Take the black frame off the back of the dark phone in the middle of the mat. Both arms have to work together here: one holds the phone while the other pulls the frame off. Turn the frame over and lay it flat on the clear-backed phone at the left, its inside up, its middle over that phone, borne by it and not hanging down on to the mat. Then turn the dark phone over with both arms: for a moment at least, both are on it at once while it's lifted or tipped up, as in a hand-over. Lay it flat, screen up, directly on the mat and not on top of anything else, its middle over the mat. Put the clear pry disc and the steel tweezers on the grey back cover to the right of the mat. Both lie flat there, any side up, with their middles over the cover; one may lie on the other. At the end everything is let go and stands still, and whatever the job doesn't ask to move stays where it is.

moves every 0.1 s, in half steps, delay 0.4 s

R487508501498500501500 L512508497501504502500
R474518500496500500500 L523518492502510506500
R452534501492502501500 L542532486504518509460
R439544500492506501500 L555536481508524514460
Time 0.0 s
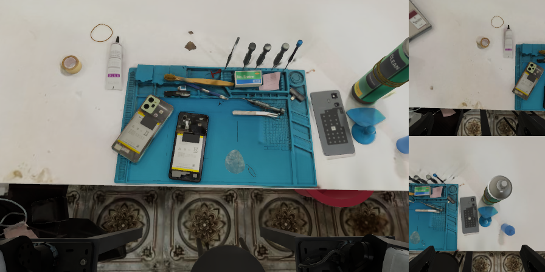C573 R586567299499587550600500502095 L407568295496588547600503502095

R439542500492508501500 L556532483513526516460
R439540500494512501500 L553532486513526516460
R441538504496514500500 L551534491514524518460
R438544503494516501500 L553538492514526518474
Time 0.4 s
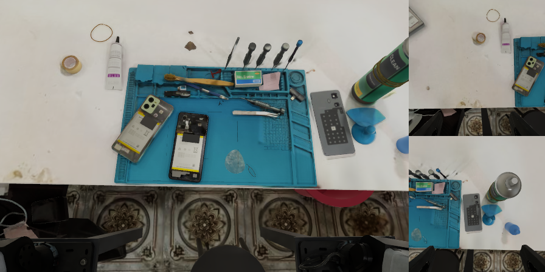C573 R581572299497589545600501504095 L412573294498589545600505495066

R460530504496516502500 L534524498512516512491
R461532506496516500500 L534522498514514512500
R454540509494514501500 L539524499514516512500
R435552506489510500500 L556540489513522514500
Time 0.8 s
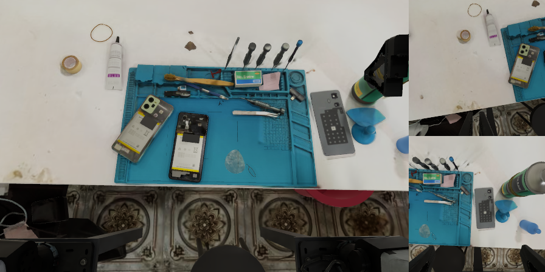C573 R568580299497592539600501505095 L423581289500588548597513477005

R455540506492510501500 L537524495511514510500
R457540506494512501500 L534522498513512510500
R452540505493512499500 L539524499516512511500
R434550504491510499500 L554538490514520513500
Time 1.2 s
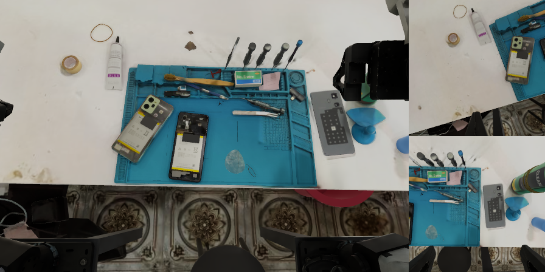C573 R560585299498593536600501502095 L431588286501586551591520464000

R451542504491510499500 L537526495512512508500
R456542504491512499500 L534524498512510508500
R451542504493512499500 L539526499515512509500
R435550502490510498500 L557538491514520512500
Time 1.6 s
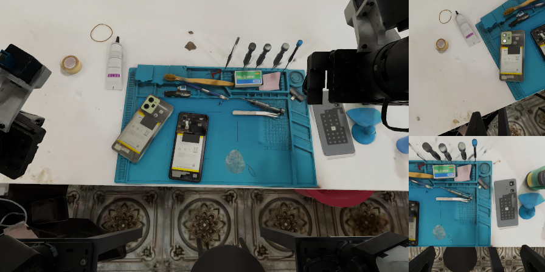C573 R551592299498595532600502501095 L439594284502585553584527452000

R451540502493508499500 L539526494512512508500
R453540503491510499500 L537524499512510508500
R450538504492510501500 L543528499512512508500
R434548503489508500500 L558542493512520512500
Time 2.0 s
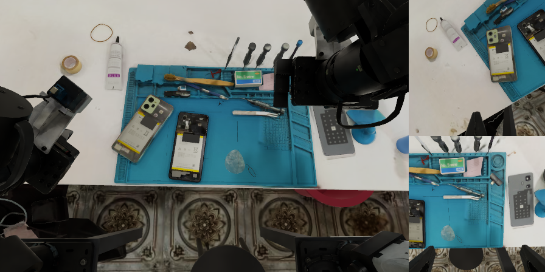C573 R541599299498596526600502499095 L446600281504584555575534443000

R445534504494506501500 L541532495510514509500
R441528506494508502500 L543530503512512508500
R437526505493508505500 L549530507514514507500
R424538505491508504500 L561542506514522512500
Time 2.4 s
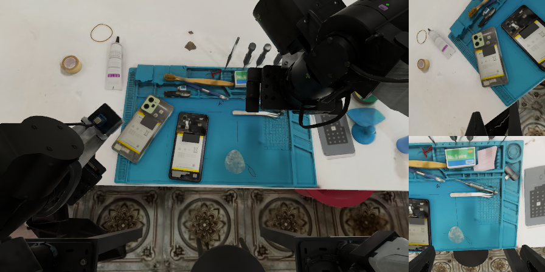C573 R533606299500598521600501496095 L454606278506582557565540436000

R444534500491506504500 L544532505510516509500
R445536498490508502500 L548528516512518508500
R439532500491508504500 L556528524512520508500
R424540500488506503500 L569542525512528512500
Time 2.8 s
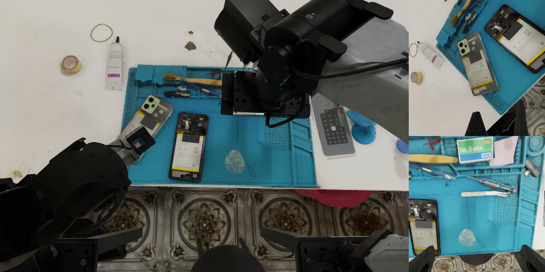C573 R524613300501599517600500495095 L462613277507581558555546430000

R441534495489504500500 L552532519510522509500
R446536495487506501500 L554528520510522509500
R446534495487506501500 L558526523512524508500
R442536497487506501500 L562532523511524510500
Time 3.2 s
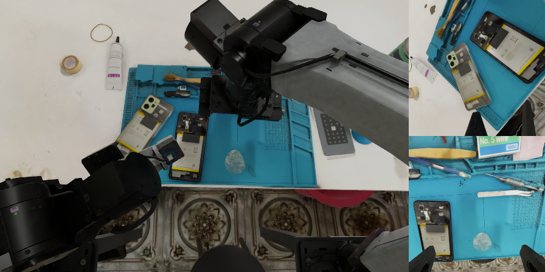C573 R515619301500599512600501493095 L470620278509580560544550426000

R448538490487504499500 L560524522510522509500
R468526487490504498500 L545504520512516502500
R476518489490504498500 L544494520510514498500
R477512492493504499500 L541492519510512498500
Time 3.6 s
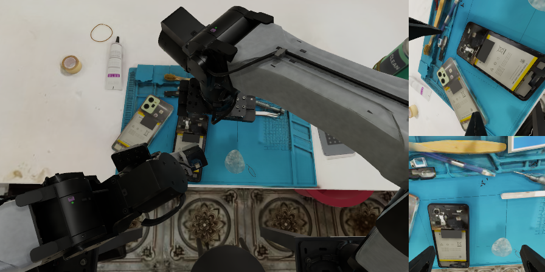C573 R506624302498600509600502492095 L477626280511579560533554422000

R477516492492504497500 L539500516509512501500
R482520488489504496500 L534502514507510501500
R485518485489502496500 L532500513507510501500
R487516486491502495500 L532496513506508499500
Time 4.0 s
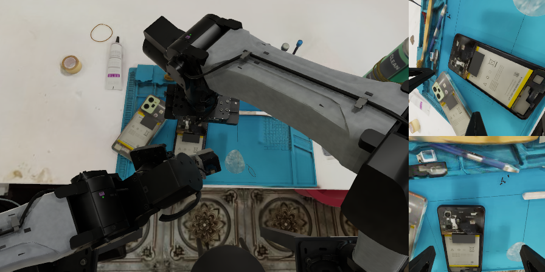C573 R499630302498600505600503491095 L483631282513579560522557421000

R487514486491502495500 L532496513506508499500
R490512487491502495500 L528496510506506498500
R494512487491502495500 L524496509504504498500
R498512486491502495500 L521494508504504498500
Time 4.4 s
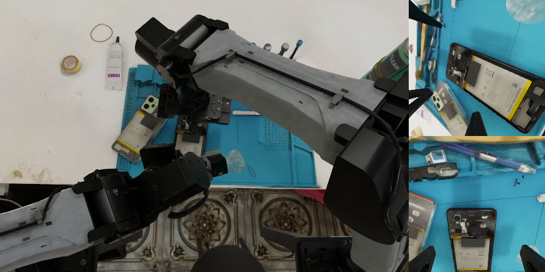C573 R495632302497600503599504489095 L486633283514578561517558421000

R501510487493502494500 L520494507
R501508487493500494500 L518492505
R501506487493500494500 L515492504
R501506487493500494500 L515492504
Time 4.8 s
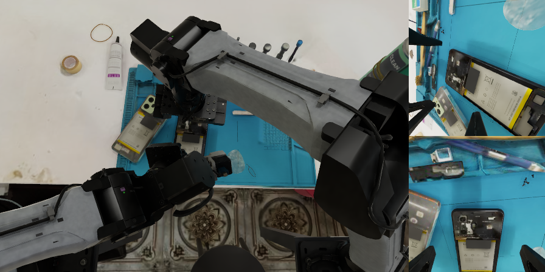C573 R493633302496600502599504489095 L488634284515578561514559421000

R503506486493500494500 L515492504
R503508486493500494500 L515492504
R503506488496500495500 L511492504
R503504492 L506496504
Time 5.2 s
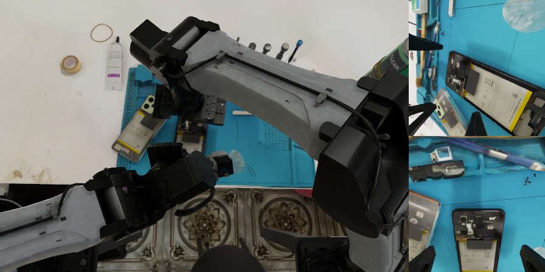C573 R493633302496600502599504489095 L488635284515578561513560421000

R503500497
hold
hold
hold
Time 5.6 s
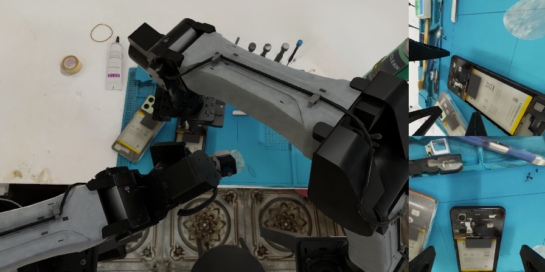C573 R493634301498600500599502489095 L490634284517577562514560421000

hold
R498506501 L501506502
R496514500 L503512503
R493528499 L506526504
R489544496503498503500 L507536506
R491554495 L504538505
R494554496 L499538503
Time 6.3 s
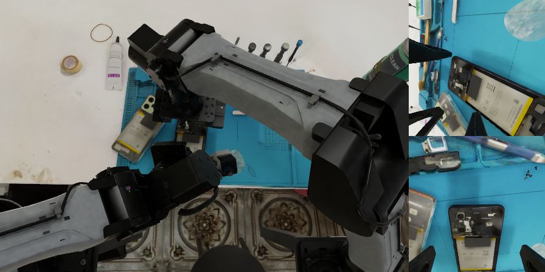C573 R493634301499600500599501489095 L490634284517577562514560421000

R494544502501500502500 L493538499
R498540501 L488542497
R502530499 L487534495
R505526496499500498500 L488528497
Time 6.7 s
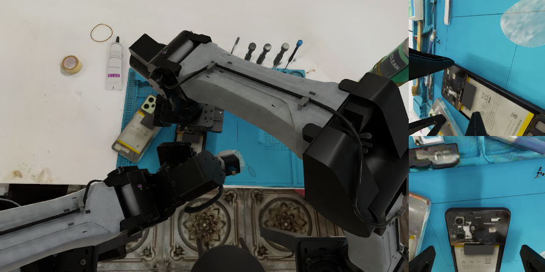C573 R493639299499600500599501489095 L492638285517577562514560421000

R506520498498500496500 L488522497
R505518496 L487520495
R506516498 L482520495
R506512498 L482518495
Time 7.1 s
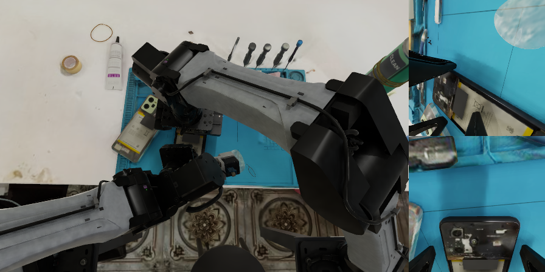C573 R492643299498600500599502489095 L493643286517576562514561422000

R504510498 L482518493498498505500
R504510498 L482518493498498505500
R504510498 L480518493496498506500
R504510498 L482518493496498506500
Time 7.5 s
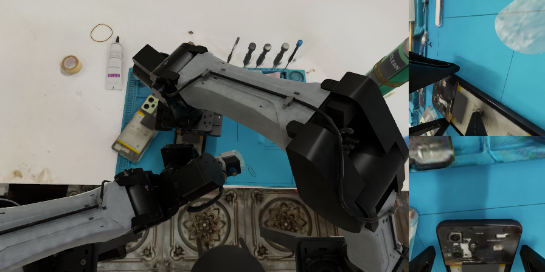C573 R493644299499600499599501489095 L493643286518576563515561422000

R504510498 L481516491496500506500
R504510498499500498465 L483516490494500507500
R504510498499500498465 L483516490494500507500
R509508496498500496482 L484516489492500508500
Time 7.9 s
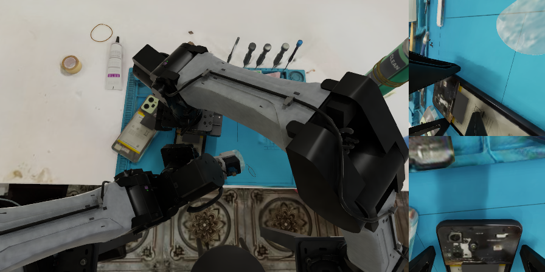C573 R493644299499600499599501489095 L493643286519575564515562423000

R509508496498500496486 L487516490492500508500
R509508496498500496486 L487514490493500505500
R509508496498500496486 L487514490494500507500
R507506497 L488512492494500507500
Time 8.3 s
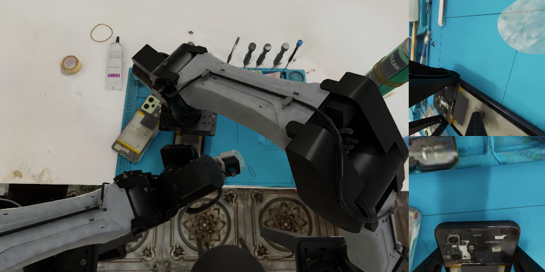C573 R492644300498600500599502489074 L493643286519574565516563424000

R507504497 L488512492494500507500
R506500498 L488512492494500507500
R506494498 L488512492494500507500
R506492498 L488512492494500507500
R506488498 L488512492494500507500
R506486498 L488512492494500507500
R506482498 L488512492494502507500
R506480498 L488512492494502507500
R506478498 L488512492494502507500
R506478498 L488512492494502507500
R506476498 L488512492494502507500
R506478498 L488512492494502507500
R506478498 L488512492494502507500
R506478498 L488512492494502507500
R506478498 L488512492494502507500
R506478498 L488512492494502507500
R506478498 L488512492494502507500
R506480498 L488512492494502507500
R506482498 L488512492494502507500
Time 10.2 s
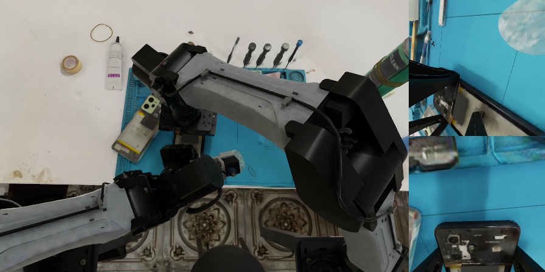C573 R492644300499600500599501489074 L493643286519574565516563424000

R504486498 L488512492494502507500
R499492503 L488512492494502507500
R499492503 L488512492494502507500
R499492503 L488512492494502507500
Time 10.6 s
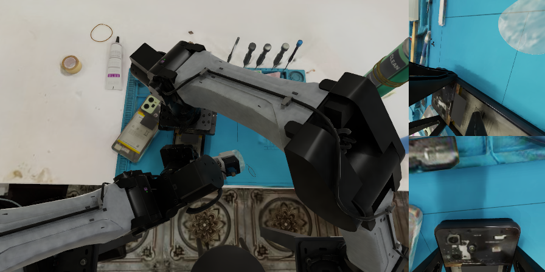C573 R492643299500600499599500489074 L493643286519574565516563424000

R498492501 L488512492494502507500
R498492501 L488512492494502507500
R498492501 L488512492494502507500
R498492501 L488512492494502507500
R498494501 L488512492494502507500
R493500505 L488512492494502507500
R489510509502500506490 L488512492494500507500
R489512509 L488512492494502507500
R487510510502500506490 L488512492494502507500
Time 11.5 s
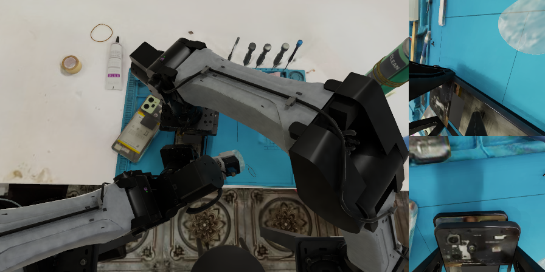C573 R494641298502600498599498489074 L493643286519574565516563424000

R488510507 L488512492494502507500
R493510503 L488512492496502506500
R496510502 L488512492494502507500
R499510498 L488512492494502507500
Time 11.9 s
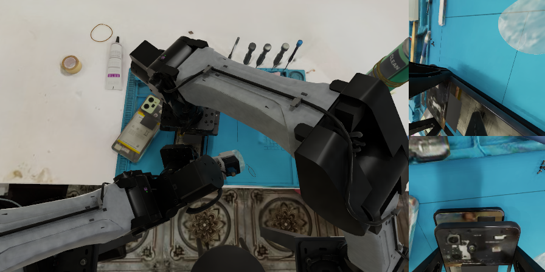C573 R494640298501600498599499489074 L493643286519574565516563424000

R500508496 L488512492494502507500
R500508496 L488512492496500506500
R503508497 L488512492496502506500
R503508497 L488512492494502507500
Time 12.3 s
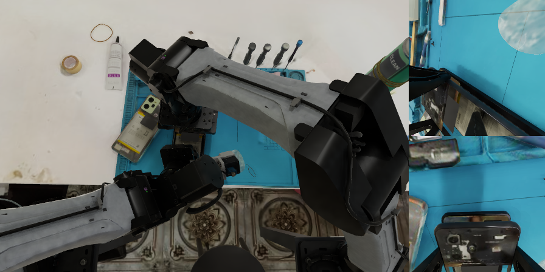C573 R492641299499600500599501489074 L493643286519574565516563424000

R503508497 L489502490494500507500
R503508497 L487492486496502506500
R503506497 L486464473493500503500
R502504499 L489438464490498498500
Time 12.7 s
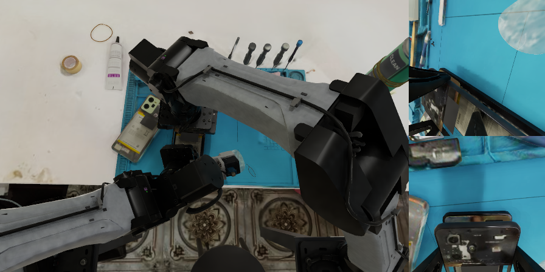C573 R492641299499600500599501489074 L493643286519574565516563424000

L499426468494498492500
R500496500 L505404476493494475500
R500492500 L511384491495488459500
R500490500 L520386500497488453500
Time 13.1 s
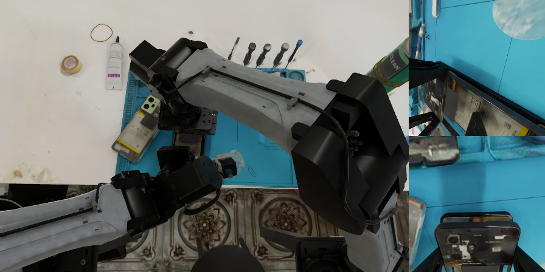C573 R492641299499600499599501489074 L489643284514578561513559421000

R503480503 L504394514496484450500
R505470507 L486410523491484449500
R503466507 L488420527493486453500
R507454517 L489414529493488449500
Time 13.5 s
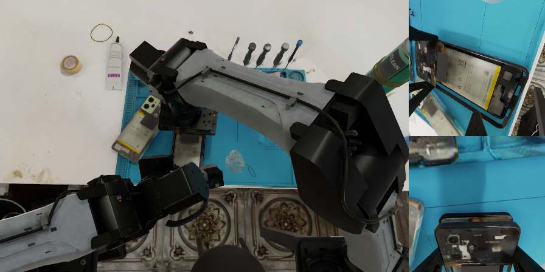C573 R492642299499600499599500490074 L482636275512585551514549414000

R511446526 L490410528492490447500
R513446525504502505490 L496416530496492451500
R516440526504502505490 L509418531498494451500
R517432525505500507490 L521424533495496448500
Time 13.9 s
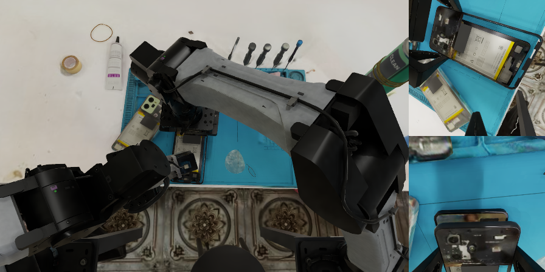C573 R493641298501600497600499490074 L473629275518589542530536412000

R515420530508500518490 L535426541491494443500
R516412532510502528490 L547422549494490440500
R515406530514502542490 L564418553497492438500
R510410528515502550490 L570414561497490438500
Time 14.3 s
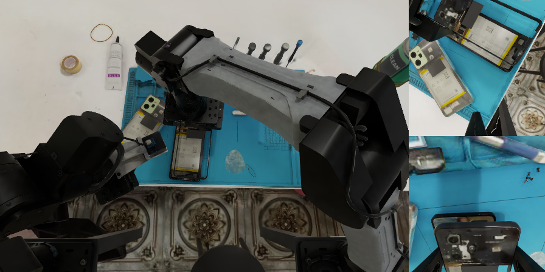C573 R496638301502600496599498490074 L465625275528591531544517412000

R495422524516500556490 L569412568499486437500
R480432524517500560490 L567410574501484436500
R469440520518498562490 L565410574502484438540
R464438518519498564490 L564410577504484437540
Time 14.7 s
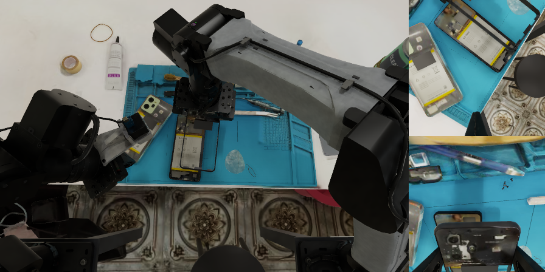C573 R501631304492600497599507488074 L465625275541590516554490416000

R461432521520498567490 L563408580504484439540
R460426524523500568490 L558408579504484439540
R461424526523500568490 L556410580505482441540
R461422526525500568490 L552410580505482441528
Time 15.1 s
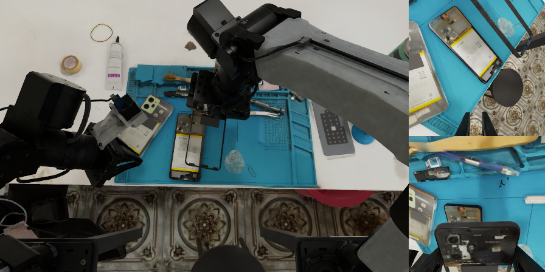C573 R503627304471596499595529485074 L468623276557582506560464429027

R461418526523502568490 L551412578505482441512
R463416525523502568490 L547416573503482442505
R463412525523502568490 L543422569502482445500
R465408524524502570490 L540422568502482445500
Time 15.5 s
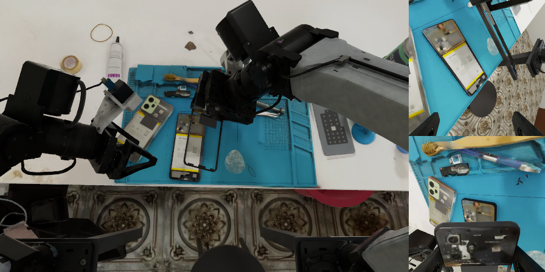C573 R502625303450587502586550485074 L472621279570571501559443444082

R465406524526502570490 L538420568503482446500
R466402523526500571490 L536418569505482446500
R469398524528500571490 L536414569505482446500
R471394523528500571490 L534410568507482445500
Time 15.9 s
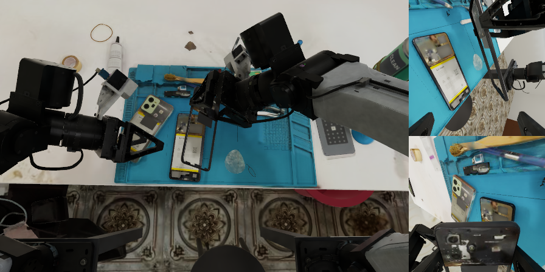C573 R501623303430571506570570485074 L476618283583556501552423463094

R475392522529500568490 L531406567509482446500
R476396521529500566490 L528400564515482450500
R480408519526500556490 L525398559522484456500
R485418515524500551490 L524396555523484457500
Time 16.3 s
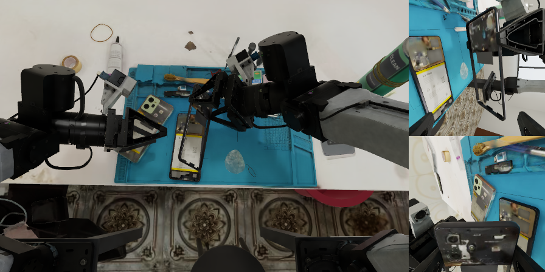C573 R499621303415551510549586484074 L479617287592540503540409486094

R488418512524500551490 L524396551523484457500
R491420510523500544490 L520402546527486462500
R494426507522498536490 L517404539531488467500
R498428505522498532490 L515404535536490472500
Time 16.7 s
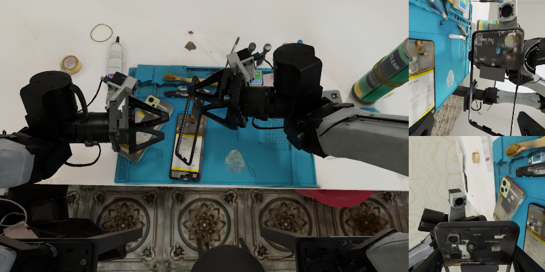C573 R496615305404525515523597488074 L482617292597524509523403508094

R499436503519498524490 L513408531540490476500
R501450502516498517490 L511416526541492480500
R503458501514500513490 L510422524541494484500
R501462502514500512490 L510428522542494486500
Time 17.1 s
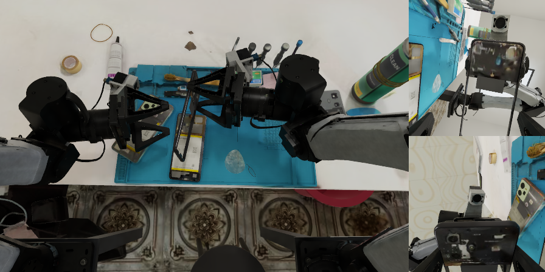C573 R495612306402510517508599491074 L483615295598515513512402519094

R503464501513500510490 L510430522542494486500
R503470501510500509490 L509432520540496487500
R503478501509500505490 L505438517536496489500
R501484502506500504490 L504448514531498491500
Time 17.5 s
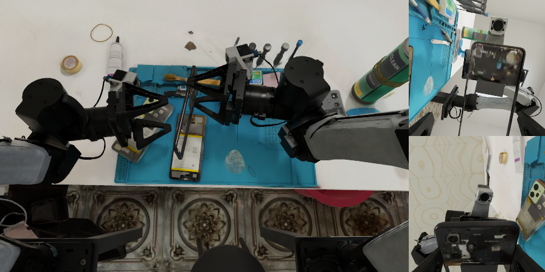C573 R494609306402504517503600494074 L484612296598511515508402519094

R500490500 L502458506525498492500
R500492500 L501468502519500494500
R500496500 L500474500515500495500
L499484498510502498500
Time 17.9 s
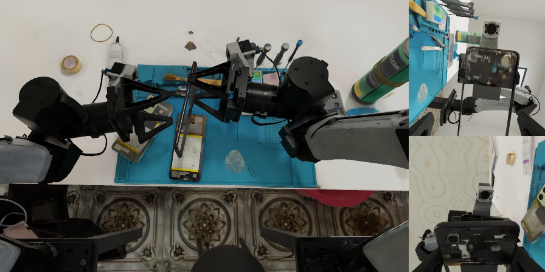C573 R494606306401500517499600497074 L484609298598507518505401511094

L499490498506502498500
L500496500
hold
L499504498
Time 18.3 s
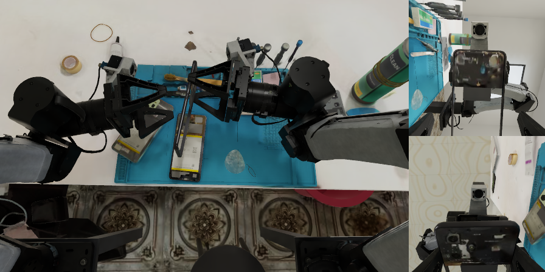C573 R494605306401499517499600498074 L485605298598503519503400503094

L499506498
L499506498
L499506498
L500506500
